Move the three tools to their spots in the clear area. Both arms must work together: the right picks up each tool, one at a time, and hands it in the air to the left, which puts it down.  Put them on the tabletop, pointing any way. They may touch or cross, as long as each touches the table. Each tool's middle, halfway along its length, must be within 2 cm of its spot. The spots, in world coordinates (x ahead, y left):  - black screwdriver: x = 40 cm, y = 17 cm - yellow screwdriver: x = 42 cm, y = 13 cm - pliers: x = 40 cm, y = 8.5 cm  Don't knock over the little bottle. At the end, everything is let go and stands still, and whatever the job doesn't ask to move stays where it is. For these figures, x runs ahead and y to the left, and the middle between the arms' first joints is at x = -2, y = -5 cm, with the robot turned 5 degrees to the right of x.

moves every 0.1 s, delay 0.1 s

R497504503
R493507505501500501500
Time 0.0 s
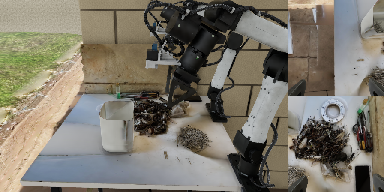C522 R526561537453588501506502600094 L519561400452588501504501600094

R484517512502499503486
R475524518503499506486
R476519518503499507492
R471515518504498509485
R466514519504497511485
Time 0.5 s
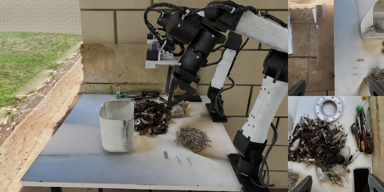C522 R522570542453588503506500600074 L519561400452588501504501600094

R464521521504497511492
R462525522504496510486
R461524523504496511486
R460522523504496512492
R461522523504496512487
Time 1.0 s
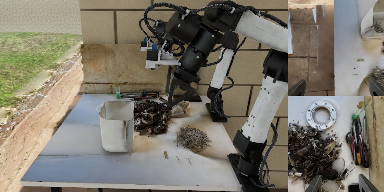C522 R512583550448585505505497600053 L519561400452588501504501600094

R462522523504496512488
R463522522504496511494
R464524522504496511489
R465525522505496510489
R466525522504496509494
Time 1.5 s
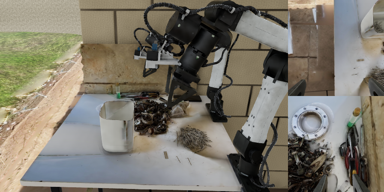C522 R501596558443582507503493600031 L519561400452588501504501600094

R467526523504497508493
R469527523504497508493
R473527521504497507500
R479518515503497506500
R481514513503497505500
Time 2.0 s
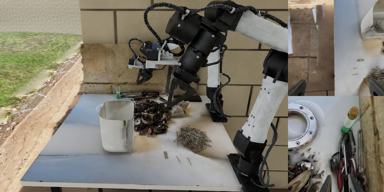C522 R493610565442581509501490599025 L519561400452588501504501600094

R484511511502497505500
R486513511502498504500
R488512511501498503500
R489509509501498503500
R490507508501498503500
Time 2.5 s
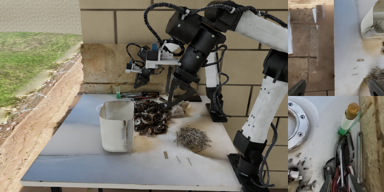C522 R490615568441581510500488599025 L519561400452588501504501600094

R490503506501498504500
R490502506501498504500
R491503507500499503500
R491505507
R491505507
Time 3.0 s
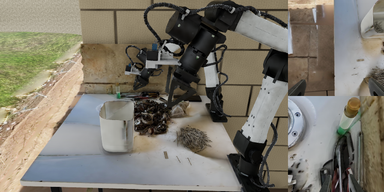C522 R489618569442581510499488599025 L519561400452588501504501600094

R491500506501499503500
R490497505501499504500
R491495505501499504500
R491495505501499504500
R491495505501499504500
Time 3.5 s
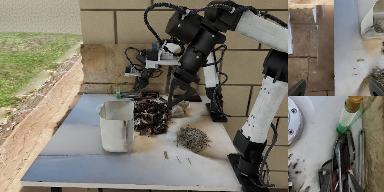C522 R489620570442581510499488599025 L519561400452588501504501600094

R491495505501499504500
R491495505501499504500
R492496505501499504500
R492495505500499504500
R493496504500499503500
R493496503500499503500
R493496502500499503500
R493495503500499503500
R493495503500499503500
R493495502500499503500
R493495502500499503500
R493495502500499503500
R493495503500499503500
R493495502500499503500
R493495503500499503500
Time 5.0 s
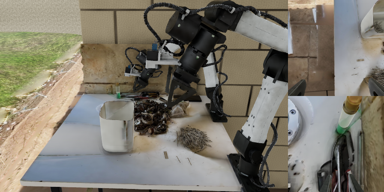C522 R489620570442581509499488599025 L519561400452588501504501600094

R494494503500499503500
R494494503
R494494503
R494494503
R494495503
R494497503
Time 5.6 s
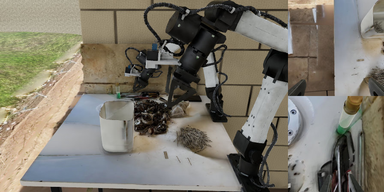C522 R488620570441580509498488599025 L519561400452588501504501600094

R495500502
R496507501
R497513500
R497518500500500501495
R499521498500500500495
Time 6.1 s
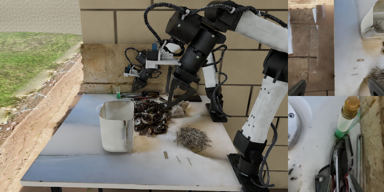C522 R486621571439579510499486599023 L519561400452588501504501600094

R502523497
R503519496
R502516496
R501515496
R501516496
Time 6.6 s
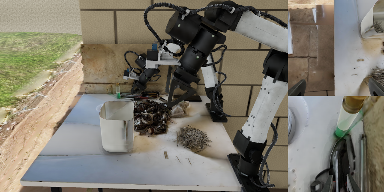C522 R485625572439578510499486599020 L519561400452588501504501600094

R503517496
R504516495
R504515495
R504513495
R505512495
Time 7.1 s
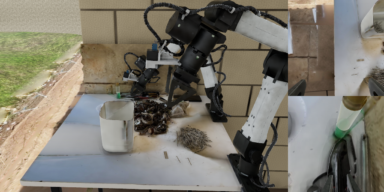C522 R484627572438578510499486599020 L519561400452588501504501600094

R505511495
R506511494
R506511494
R506511494
R506511495
R506511495
R506511494
R506510494
R506510494
R506511495
R506511494
R506511494
R506511494
R506511495
R506511494
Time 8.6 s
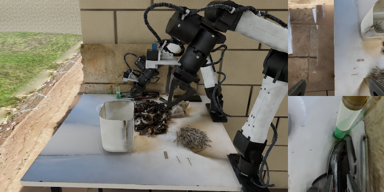C522 R485628572438578510499486599020 L519561400452588501504501600094

R505509496
R504507497
R504506497
R504506497
R503506497
R503506497
R503506497
R504506497
R504508497
R503510498
R503510498
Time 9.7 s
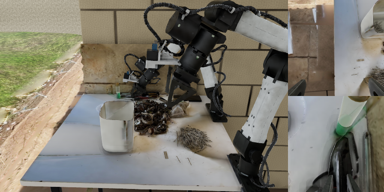C522 R485629572438578510499486599020 L519561400452588501504501600094

R504510497
R505510497499500498480
R506510497498500497480
R505509497498500497494
R505509496498500497494
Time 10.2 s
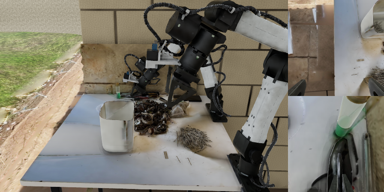C522 R484629572438577511499486599007 L519561400452588501504501600094

R505509495498500497494
R505505495498500497494 L500501503501500500500
R506501495498500497494 L500501506503500500500
R507488495498500497494 L501503514507501500500
R507476494498500497494 L501505523511502500500
R509462489497500499494 L501506531514502500494
R510448486496500501494 L501504535516502501494
R507442487496500504494 L501500532515502502500
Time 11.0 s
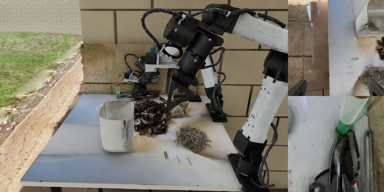C522 R487626571441580509498488599007 L520564407456589510506492600089

R505437483495500508494 L501498530515501503500
R505438479492500509494 L502497530515501504500
R507440475491500510494 L502498532515501504500
R508441470489499510494 L502497532516502503494
R509443466487499510494 L501496532516502503494
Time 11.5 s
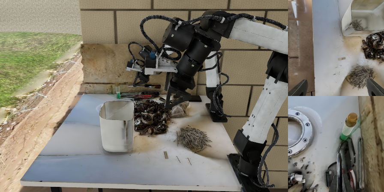C522 R489610567434575505500492600007 L520567415456587522507479598088

R511447462486498509494 L500496532516502503500
R510453457483498508494 L501497533517502503500
R511458453481498506494 L502496533517502504500
R511463452480498505494 L502495532517501504500
R511467449479498503494 L501495534517502504494
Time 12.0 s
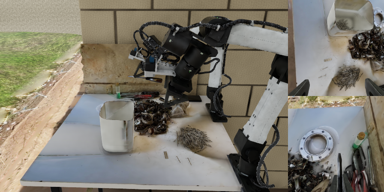C522 R490593554426566493498509600007 L521570426457582537508463592084

R510469447477498503494 L500494535518502504494
R510474451479499502494 L500494532516502503500
R510477450478499501494 L500493532517502503500
R511479449477499500494 L500493534518502504500
R511481454479499500494 L501493530517502504500
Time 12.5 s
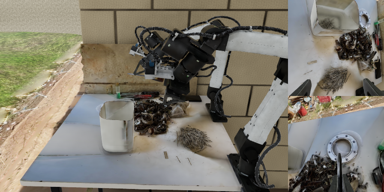C522 R491586538424561477496531595007 L521572437459576550509448585078

R510481453478498500494 L501492532517502504494
R508480452477498500494 L499490534518502504494
R506480457480499501494 L500490531517503504500
R505477455479499502494 L500490531518503504500
R504473454478499504494 L500490532518502504500
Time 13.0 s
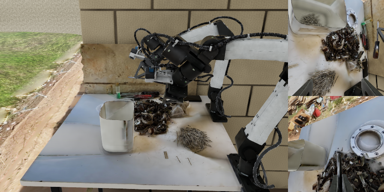C522 R493586522428558462497552585007 L521575447460567562510436576073

R503473459481499505494 L501489530517503504500
R503471457480498505494 L501488532518503504493
R502470456478499505494 L499487532519502505493
R503471461480499505494 L501487529517503505500
R503470459480499505494 L501485530517503505500
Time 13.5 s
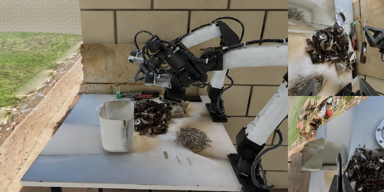C522 R493584508429550451497568573007 L522578456461558572510425566066

R502469461480499505494 L499483529517503506500
R502468462481499506494 L500484529517503505500
R503470473485499506494 L500483521514502505500
R502471478487500506494 L500482518513502505495
R502471480488500506494 L500483516512502505495
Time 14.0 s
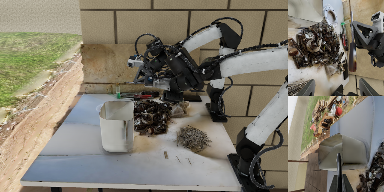C522 R492582496430540442498581558007 L521578465461547579511417554064

R504473478488499506494 L502486516511503504500
R504475481490499506494 L503487515510503504500
R503477484491499506494 L502487514509503504500
R503477487492500506494 L502488512508503504500
R503478487492500505494 L502489511507503504500
